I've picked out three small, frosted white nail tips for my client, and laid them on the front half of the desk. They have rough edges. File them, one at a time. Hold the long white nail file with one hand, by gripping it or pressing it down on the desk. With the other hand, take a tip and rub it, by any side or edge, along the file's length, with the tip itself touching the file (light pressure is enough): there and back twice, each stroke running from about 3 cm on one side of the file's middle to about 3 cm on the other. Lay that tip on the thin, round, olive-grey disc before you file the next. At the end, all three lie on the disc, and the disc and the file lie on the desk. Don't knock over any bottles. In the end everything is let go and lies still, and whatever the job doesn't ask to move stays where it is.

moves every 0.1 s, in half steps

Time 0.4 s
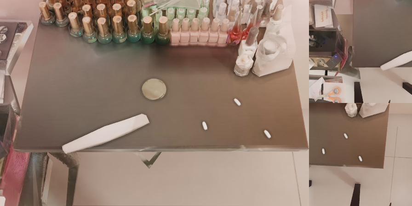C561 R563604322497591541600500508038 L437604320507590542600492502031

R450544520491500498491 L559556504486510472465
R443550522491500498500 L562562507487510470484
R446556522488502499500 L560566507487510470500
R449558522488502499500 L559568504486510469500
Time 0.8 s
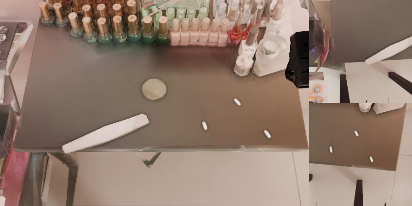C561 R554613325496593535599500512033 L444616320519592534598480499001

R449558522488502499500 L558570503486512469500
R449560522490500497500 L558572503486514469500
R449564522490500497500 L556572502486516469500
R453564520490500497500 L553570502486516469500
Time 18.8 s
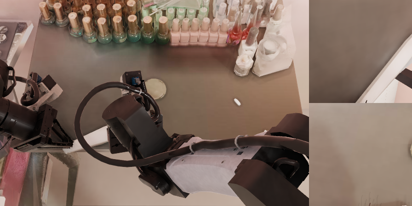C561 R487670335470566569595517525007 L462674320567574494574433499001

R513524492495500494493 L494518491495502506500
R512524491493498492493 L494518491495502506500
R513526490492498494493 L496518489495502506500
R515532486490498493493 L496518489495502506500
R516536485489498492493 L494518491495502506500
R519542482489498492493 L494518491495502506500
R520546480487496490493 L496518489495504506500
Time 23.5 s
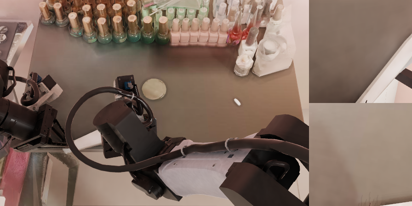C561 R484671332471567569595515526007 L462674320567574494574433499001

R445520464490494500493 L494518491495504506500
R446520465490496500493 L494518491495502506500
R446520465490496500493 L494518491495502506500
R446520465490496500493 L494518491495502506500
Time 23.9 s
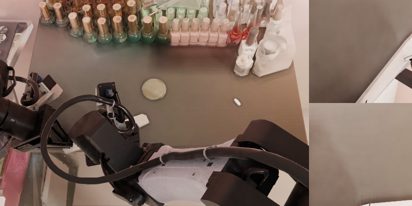C561 R476671329470567568595515527007 L462674320567574494574433499001

R446522465490496500493 L494518491495502506500
R448522466490496500493 L494518491495502506500
R454522468488494499493 L494518491495504506500
R463522470488494499493 L494518491495502506500
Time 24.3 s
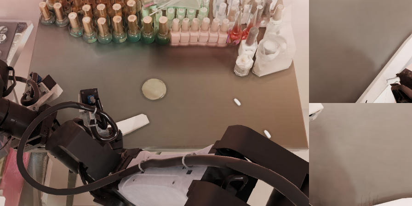C561 R469671326470567568595516526007 L462674320567574494574433499001

R503524490491498496493 L494518491495502506500
R537524508494500491493 L494518491495502506500
R563524520496502489493 L494518491495502506500
R573524522496502489493 L494518491495502506500
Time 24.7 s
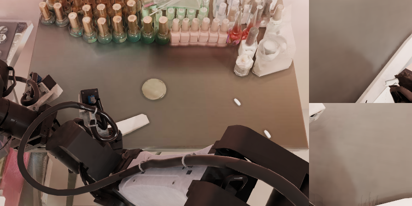C561 R470671327469566568595518526007 L462674320567574494574433499001

R579524522495502486493 L494518491495502506500
R574524518495498486493 L494518491495504506500
R574524518495498486493 L493518490495502506500
R575524516495498486493 L493518490495502506500
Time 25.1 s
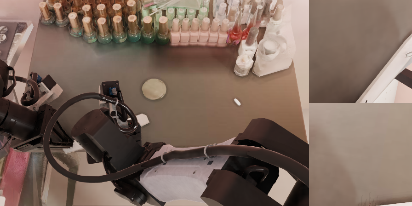C561 R479671331471566569596517524007 L462674320567574494574433499001

R574522515494496488493 L494518491495504506500
R570522513494496488493 L494518491495504506500
R569522512494496488493 L494518491495502506500
R552522504494496488493 L494518491495502506500
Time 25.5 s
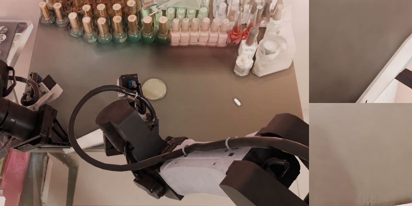C561 R486671334471566570596517524007 L462674320567574494574433499001

R546522502494496488493 L494518488495504506500
R544522501493496490493 L493518490495502506500
R545528496492498487493 L493518490495502506500
R542534491491500486493 L494518491495504506500
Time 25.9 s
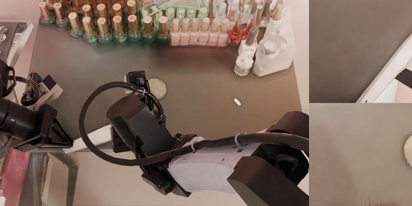C561 R489671336471566570596516524007 L462674320567574494574433499001

R536538485489500484493 L494518488495504506500
R539544484489500484493 L494518491495502506500
R539546484489502484493 L494518491495502506500
R543554480487502480493 L493518490495502506500
R543556480487502480493 L493518490495504506500
R542554481489502482493 L493518490495502506500
R542554481488502483493 L494518491495502506500
R543554480487502480493 L494518491495504506500
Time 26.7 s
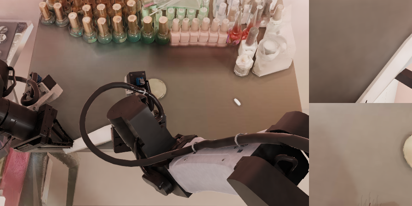C561 R489671336471565570596516524007 L462674320567574494574433499001

R543554480487502480493 L493518490495502506500
R542552481486502482493 L494518491495502506500
R542552481486502482493 L493518490495504506500
R540552483488502483493 L493518490495502506500
R540552483488502483493 L494518491495502506500
R519508494491498488493 L494518491495502506500
R501464506495492496493 L493518490495502506500
R492444514497490500493 L493518490495502506500
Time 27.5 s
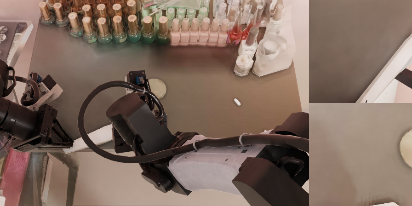C561 R491671335474569567596514524007 L462674320567574494574433499001

R478428523504490508493 L493518490495502506500
R482406531498486503493 L493518490495502506500
R494394531489482494493 L493518490495502506500
R516408552483480490493 L493518490495502506500
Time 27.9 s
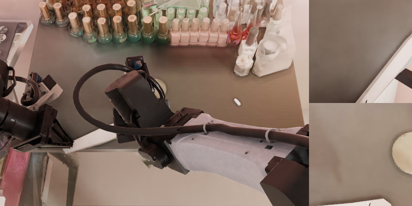C561 R492665337477578558596509526007 L462674320567574494574433499001

R527430568480478490493 L494518491495502506500
R520454553486480495493 L494518491495502506500
R520476550486478492493 L493518490495502506500
R525490546481476488493 L493518490495502506500
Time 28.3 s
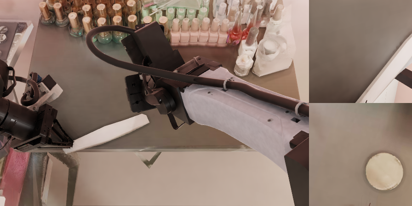C561 R499659345480586548595505530007 L462674320567574494574433499001

R528486556483478490493 L493518490495502506500
R518480546491482496493 L494518491495502506500
R512488537489480494493 L493518490495502506500
R512496531486480492493 L493518490495502506500
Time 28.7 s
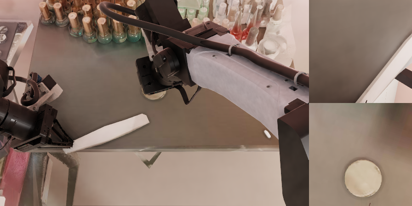C561 R504659351484591538594502535007 L462674320567574494574433499001

R510502533485482494493 L493518490495502506500
R510498527491486496493 L493518490495502506500
R501498516496490499493 L493518490495502506500
R498500506499492502493 L494518491495502506500
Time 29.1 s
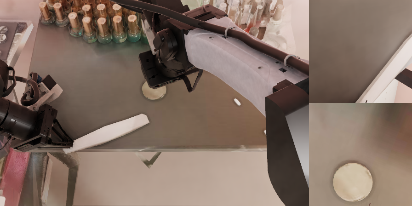C561 R506661354487594532592499539007 L462674320567574494574433499001

R499504502 L494518491495502506500
R498510499497496500493 L494518491495502506500
R500516497 L493518490495502506500
R502520494497498498493 L493518490495502506500
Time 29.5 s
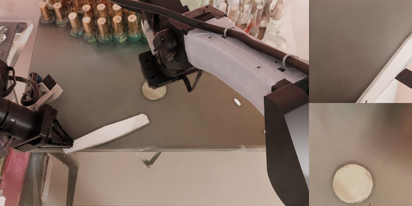C561 R506662354487594532592499539007 L462674320567574494574433499001

R505520494 L494518491495502506500
R505516494 L494518491495502506500
R504512495 L493518490495502506500
R502508497 L493518490495502506500
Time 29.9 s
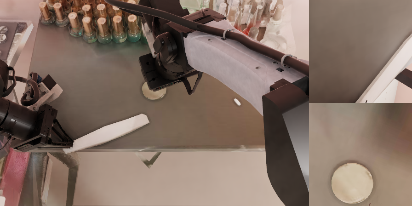C561 R506663354487594532592499539007 L462674320567574494574433499001

R502508497 L493518490495502506500
R501506498 L494518491495504506500
R501506498 L493518490495504506500
R501506498 L493518490495502506500
R501506498 L493518490495502506500
R501506498 L493518490495502506500
R501504498 L494518491495502506500
L493518490495502506500
L493518490495502506500
L494518491495502506500
R491504516502496504493 L493518490495502506500
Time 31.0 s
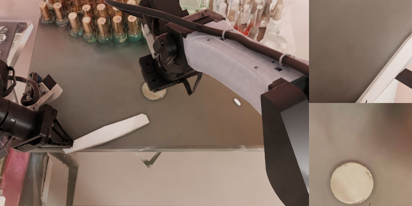C561 R506664354487594532592499539007 L462674320567574494574433499001

R481504528504494508493 L493518490495502506500
R481502528502494507493 L493518490495502506500
R484502521502496507493 L493518490495502506500
R490498517504498505493 L493518490495502506500
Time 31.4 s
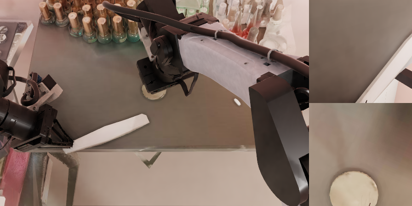C561 R505668355486594530591500542007 L462674320567574494574433499001

R493502512 L493518490495502506500
R495508506499500504493 L494518491495502506500
R498512503498500503493 L494518491495502506500
R500516500 L493518490495502506500
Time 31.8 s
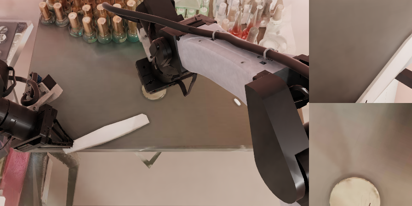C561 R504670356486594531591500542007 L462674320567574494574433499001

R502516501498502499493 L493518490495502506500
R504516501500504497493 L493518490495502506500
R505514504 L493518490495502506500
R503508502 L493518490495504506500
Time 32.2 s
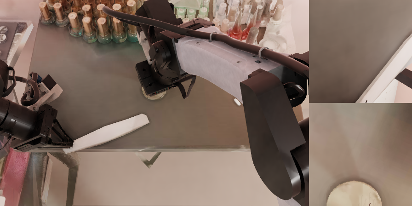C561 R504672356486594530591500542007 L462674320567574494574433499001

R503502502 L493518490495502506500
R503500502 L494518491495502506500
R503500502 L493518490495502506500
R503500502 L493518490495502506500
R503500502 L494518491495502506500
R503500502 L493518490495502506500
R503500502 L493518490495502506500
L493518490495502506500
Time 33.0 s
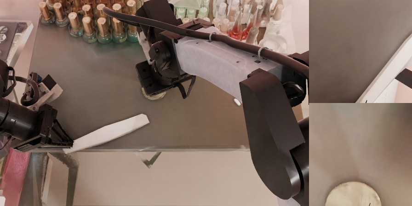C561 R504672356486594530591500542007 L462674320567574494574433499001

L493518490495504506500
L493518490495502506500
L494518491495502506500
L494518491495502506500
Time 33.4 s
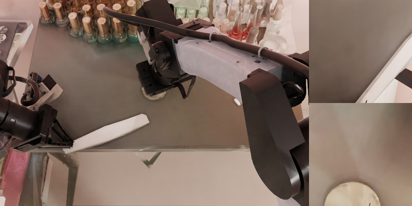C561 R504672356487594530591500541007 L462674320567574494574433499001

R500500500500502500514 L493518490495502506500
R500500500500502500507 L493518490495502506500
L493518490495502506500
L493518490495502506500
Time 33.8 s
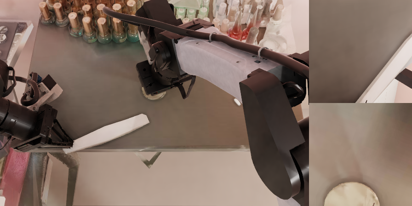C561 R505672356487594531592500540014 L462674320567574494574433499001

L494518491495502506500
L493518490495502506500
L493518490495502506500
R494478505499492502500 L493518490495502506500
R487458510496486505500 L493518490495502506500
R505416514499482504519 L493518490495502506500
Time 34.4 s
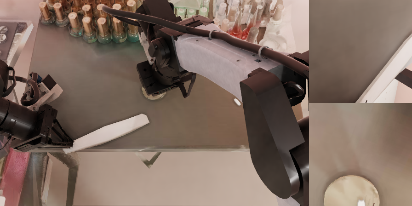C561 R505671355488596527591500541018 L462674320567574494574433499001

R524378521505482506519 L493518490495502506500
R550396507503484502509 L493518490495502506500
R560408500505484504500 L493518490495502506500
R564426491503482502500 L493518490495502506500
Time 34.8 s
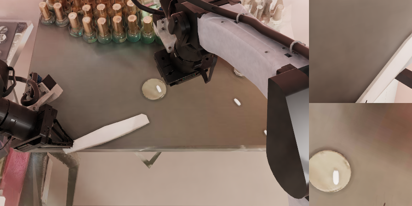C561 R515663354490597521590500545032 L462674320567574494574433499001

R544442491503484502500 L493518490495502506500
R550454487502484501500 L493518490495502506500
R559460482497484500500 L493518490495502506500
R571460478496482499500 L493518490495502506500
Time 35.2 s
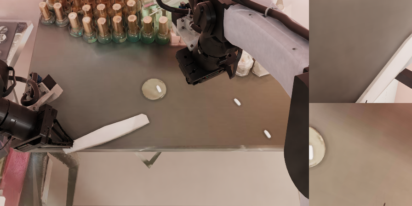C561 R526661352491598516588500548032 L462674320567574494574433499001

R579460484500484497500 L493518490495502506500
R576462485501482496500 L493518490495502506500
R573466482501482496500 L493518490495502506500
R554468485502484497500 L493518490495502506500
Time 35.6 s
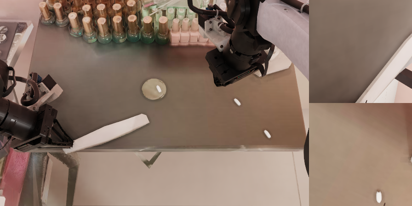C561 R540660351494599512586499551032 L462674320567574494574433499001

R546478492501484496500 L493518490495502506500
R540484497499484494500 L493518490495502506500
R537490500496484495500 L493518490495502506500
R534494505496486495500 L493518490495502506500
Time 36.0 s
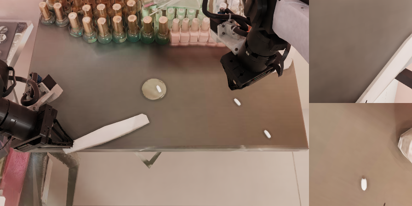C561 R546661349496600509584499554032 L462674320567574494574433499001

R521494508500488497500 L493518490495502506500
R508498509501492498500 L493518490495502506500
R499498504501494498500 L493518490495502506500
R497502498 L493518490495502506500
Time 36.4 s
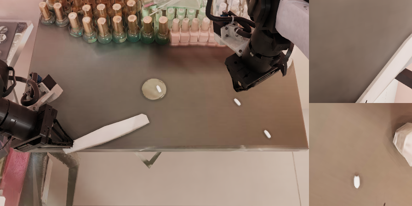C561 R548662349497600507583498556032 L462674320567574494574433499001

R495506496497496500500 L493518490495502506500
R495510494 L493518490495502506500
R493514492 L493518490495502506500
R493512492 L493518490495502506500
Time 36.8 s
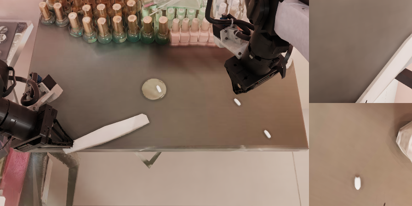C561 R548664349497600506583499556032 L462674320567574494574433499001

R494506495 L493518490495502506500
R494500498 L493518490495502506500
R494498498 L493518490495502506500
R494498498 L493518490495502506500
R494498498 L493518490495502506500
R494498498 L493518490495502506500
R494498498 L493518490495502506500
R493498500 L493518490495502506500
R496498499 L493518490495502506500
R496498499 L493518490495502506500
L493518490495504506500
L493518490495502506500
L493518490495502506500
L493518490495502506500
L493518490495502506500
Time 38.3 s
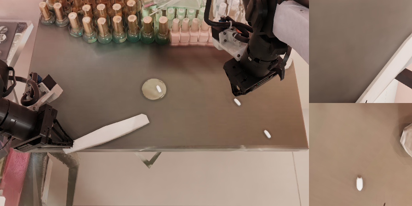C561 R548664348498600506582499557032 L462674320567574494574433499001

L493518490495502506500
L493518490495502506500
L493518490495502506500
R496516502 L493518490495502506500
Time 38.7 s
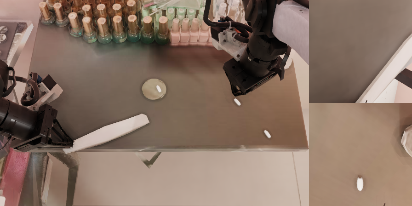C561 R548664348498600506582499557032 L462674320567574494574433499001

R494534505500500503500 L493518490495502506500
R495532504 L493518490495502506500
R496538499 L493518490495502506500
R496536499 L493518490495502506500
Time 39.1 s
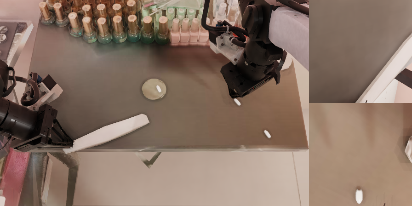C561 R547669349497600507582498557032 L462674320567574494574433499001

R496538499496498502500 L493518490495502506500
R495530496 L493518490495502506500
R497526498 L493518490495502506500
R500522500497502500500 L493518490495502506500
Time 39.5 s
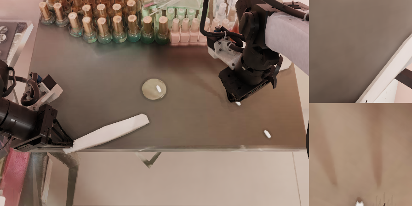C561 R547673349497600506582498558032 L462674320567574494574433499001

R500522500 L493518490495502506500
R501522496 L493518490495502506500
R502522491494502501500 L493518490495502506500
R500522490493502500500 L493518490495502506500
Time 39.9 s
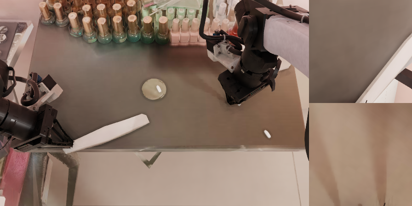C561 R547675349498600505581499558032 L462674320567574494574433499001

R500518493494502501500 L493518490495502506500
R501514496 L493518490495502506500
R501510496 L493518490495502506500
R501510496 L493518490495502506500
R501510496 L493518490495502506500
R501510496 L493518490495502506500
R501510496 L493518490495504506500
R501512496 L493518490495502506500
